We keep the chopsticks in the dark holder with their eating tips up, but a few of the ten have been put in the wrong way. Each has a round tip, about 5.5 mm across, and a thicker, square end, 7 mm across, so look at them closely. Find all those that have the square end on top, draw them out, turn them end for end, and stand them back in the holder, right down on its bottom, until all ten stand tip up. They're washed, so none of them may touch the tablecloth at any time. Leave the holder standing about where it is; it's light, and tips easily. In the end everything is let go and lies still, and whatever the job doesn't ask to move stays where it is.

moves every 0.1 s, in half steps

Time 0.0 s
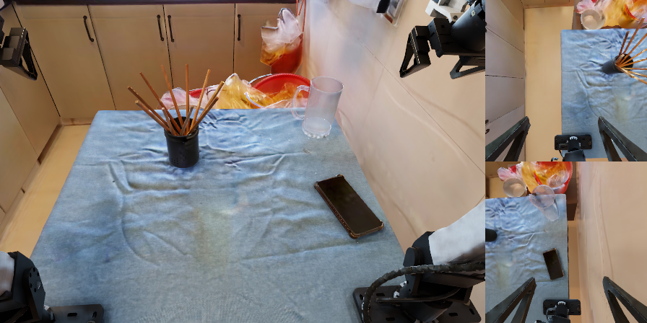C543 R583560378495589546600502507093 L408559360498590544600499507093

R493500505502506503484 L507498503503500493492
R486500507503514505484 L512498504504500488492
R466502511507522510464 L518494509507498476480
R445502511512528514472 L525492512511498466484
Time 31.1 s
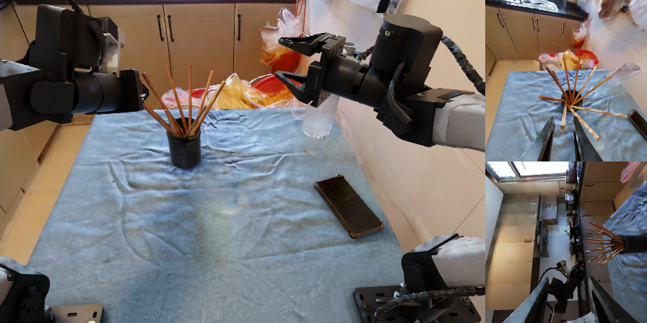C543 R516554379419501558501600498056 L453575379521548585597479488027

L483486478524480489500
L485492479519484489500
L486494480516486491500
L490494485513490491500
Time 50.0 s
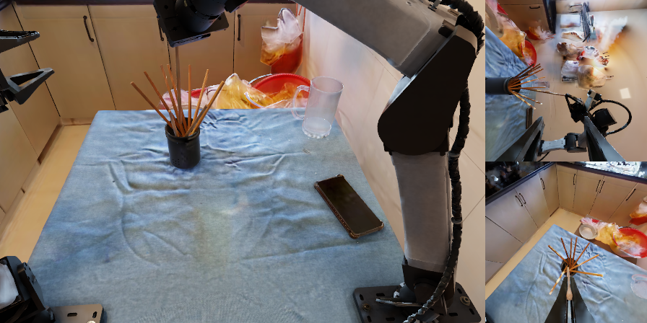C543 R471551387455563563580497560005 L424551367564500577500400500055

R506516498497502495497 L500512500495502496500
R506516498497502495497 L500512500495502496500
R506516498497502495497 L500512500
R506516498497502495497 L500512500
R504514499497502495497 L500512500
R504512499 L501512502
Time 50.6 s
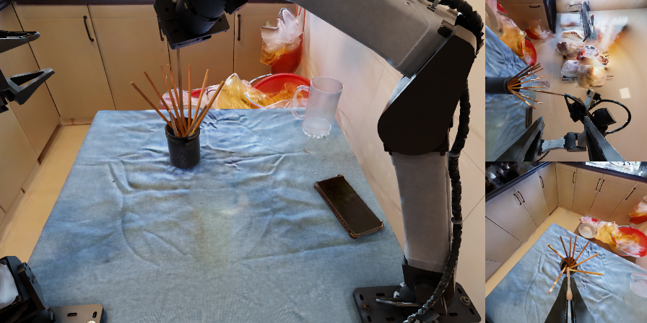C543 R471552387456564563580496560005 L425551367564500577500400500055

R503508501 L501512502
R500506500 L501512502
R500504500 L500512500
R500504500 L500510500
R500504500 L500510500
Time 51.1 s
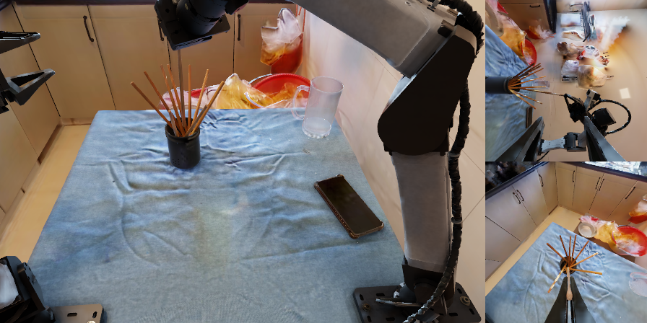C543 R471552386457565563580495560005 L425551367564500577499400500055

R500504500 L500508500
L500510500
L500510500
R503494508500500507497 L500508500
R507484517502498513497 L500508500
R505490521503498515497 L501510502
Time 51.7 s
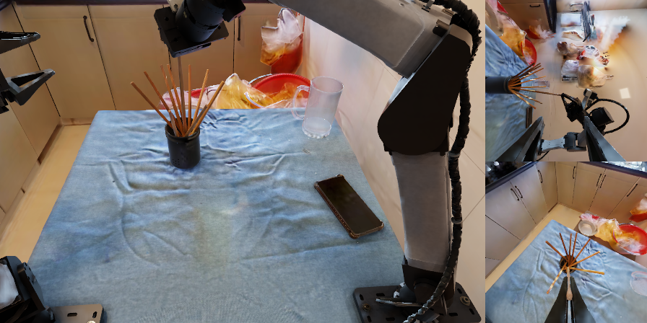C543 R471557387458567562580495560005 L425551367564500576499400500055

R502482518508498519497 L501508502
R500480514509498520497 L500508500
R496484512511498519497 L500508500
R495492513511498519497 L500508500
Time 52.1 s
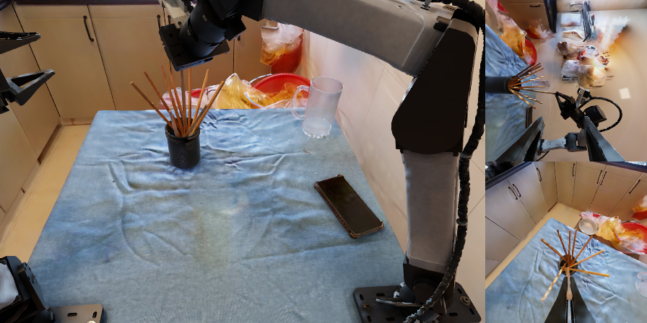C543 R471563389457566562580496559005 L425552367564500576499400501055

R494502516510498518497 L502508499
R497506517509498516497 L500508500
R495506518509498516497 L500508500
R497504517507498514497 L500508500
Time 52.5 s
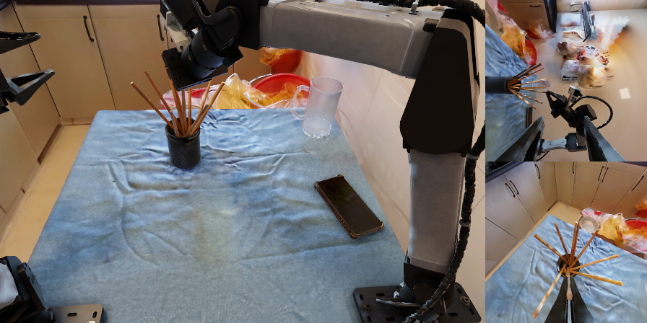C543 R471574390458566562581496559005 L425552367564500576499400501055

R497504517507496514497 L500508500
R496506515506496513497 L502508499
R496508515504496509497 L502508499
R496504512504498509497 L500506500
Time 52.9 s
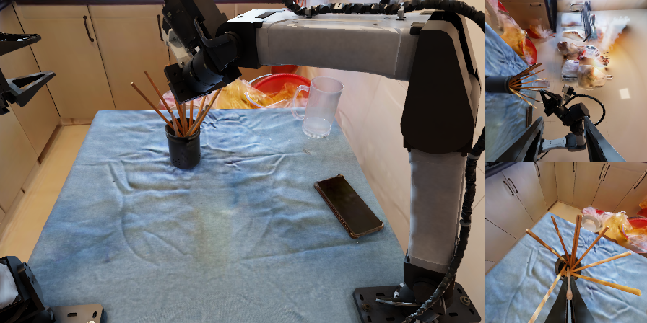C543 R470580391456565562580497559005 L425552367565500576499400501055

R500512510501498504497
R502522506498498501497
R505530504495498496497
R507532503494498495497
